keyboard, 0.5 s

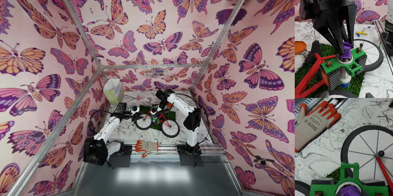R 57 668 353, -50 76 -41, -66 -3 75, 20. L -58 648 344, 97 24 7, 7 0 -100, 38. Camera 883, -1 77 64, 100 2 0

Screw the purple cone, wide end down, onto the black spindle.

R> f1 z28
